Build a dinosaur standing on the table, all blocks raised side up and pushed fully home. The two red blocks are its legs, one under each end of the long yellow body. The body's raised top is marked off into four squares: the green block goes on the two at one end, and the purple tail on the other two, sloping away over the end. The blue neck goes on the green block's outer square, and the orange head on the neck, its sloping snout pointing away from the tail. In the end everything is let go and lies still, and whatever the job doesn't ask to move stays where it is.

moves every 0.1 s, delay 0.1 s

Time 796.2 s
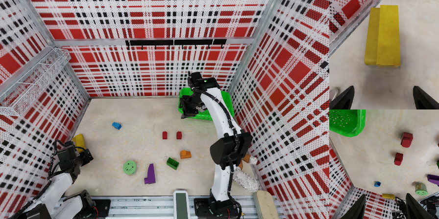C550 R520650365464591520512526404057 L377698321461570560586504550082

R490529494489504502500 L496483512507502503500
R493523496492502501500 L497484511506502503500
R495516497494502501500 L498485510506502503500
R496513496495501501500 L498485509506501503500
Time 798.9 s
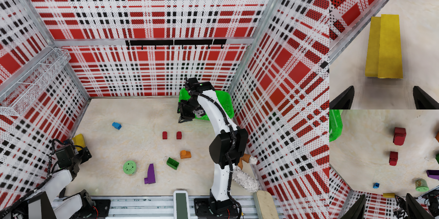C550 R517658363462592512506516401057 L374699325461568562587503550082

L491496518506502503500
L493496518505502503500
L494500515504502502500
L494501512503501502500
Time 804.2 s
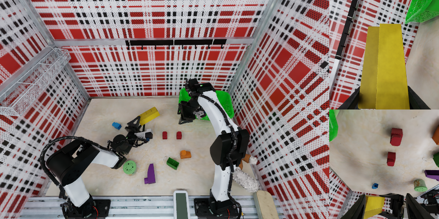C550 R518658360462592510506514401057 L465662366542491590523597499057

R512483483503499501500 L555510496507519527490
R505484503503499501500 L553512494506518526490
R496493519 L547516492505516523490
R491503525 L543518491504515522490
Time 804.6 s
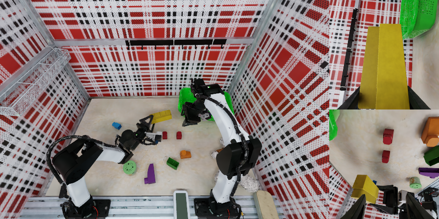C550 R521651355461591515505518402057 L482659366560493580502600507057

R490515521496498499500 L534520490503513519490
R490519517496498499500 L528519490502511517490
R492519508496499499500 L522517495501508512490
R492517504497499499500 L518514501500505509490
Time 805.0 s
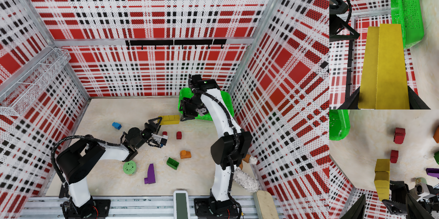C550 R519653363461591515505518402057 L492661364569500572487598512057

R493513502 L512512503499503506490
R494512502 L507511501499502504490
R495513502 L504509498498502503490
R496513501 L503509498498502502490
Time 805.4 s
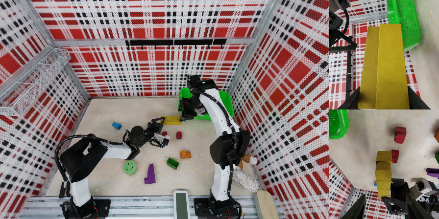C550 R518653363461591514506518402057 L496662366571502571483598514057

R496513501 L503507498498502502490
R496513501 L503507498
R496510501 L502506498
R498508501 L502504499
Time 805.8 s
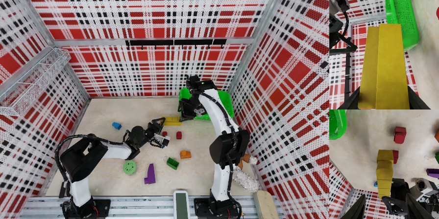C550 R518655363461591513506517402057 L496663365571504570482598513057

R499505501 L501502499
hold
hold
hold
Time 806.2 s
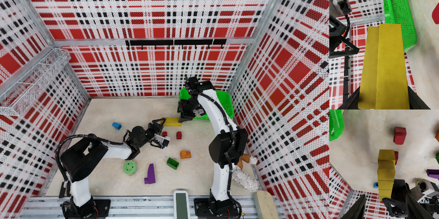C550 R517657363462592512506516401057 L496664365572505569481597512056

hold
R498506500499500501500
R496513501497501501500
R494519502496502501500
R493519503496502501500
R494514502497502502500
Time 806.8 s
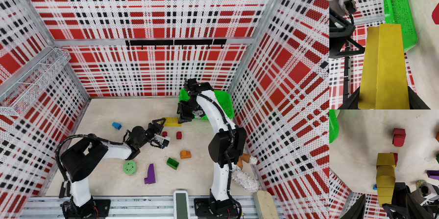C550 R517661363462592510505513401057 L496664365572505569481597512056

R494510502
R494508501
R493507501
R493506500
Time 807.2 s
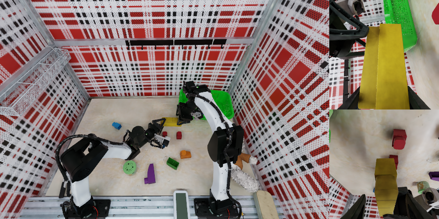C550 R516665364462592508504510401057 L496664365572505569481597512056

R493505500
R494505500
R494504500
R495501500
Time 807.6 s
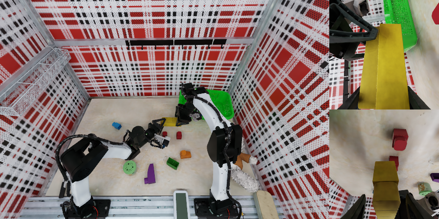C550 R514668364462592508503510401057 L496664365572505569481597512056

R497499500
R497497499
R498498499
R498498498
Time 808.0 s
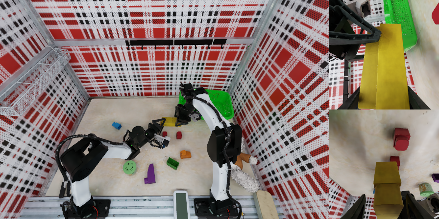C550 R514669365462592509503511401057 L496664365572505569481597512056

R498497498
R498498498
R499498498
R499498499
R500497499
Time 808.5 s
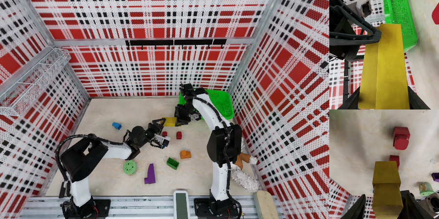C550 R513669364461592508503510401057 L496664365572505569481597512056

R500497500
R500497500
R500497500
R498500500
R497503501
R497503501
R497505501
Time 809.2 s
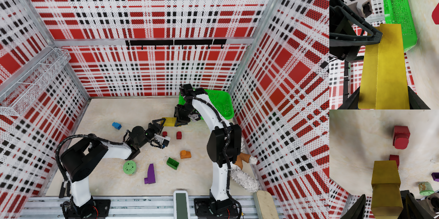C550 R513669364461592508504510401057 L496664365572505569481597512056

R497506501
R497506501
R497506502
R497506503
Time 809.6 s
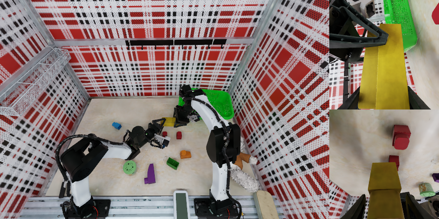C550 R512671364461592508504510401057 L496664365572505569481597512056

R498506502501500500482
R499505501501500500482
R500502501501500500490
hold
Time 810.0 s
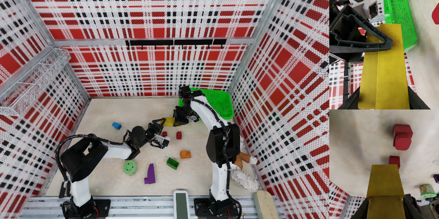C550 R511672364460591508504510401040 L496664365572505569481597512056

hold
hold
R500499501501500500460
R500499500501500500460
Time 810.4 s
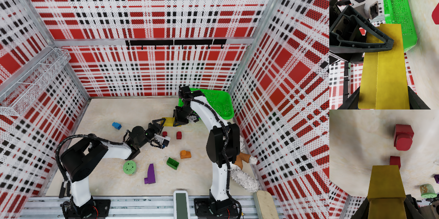C550 R511673364460591508504510401035 L496664365572505569481597512056

R501499500500500500470
R501499500500500500470
R501499500500500500470
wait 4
L500500500500500500517
L500500500500500500517
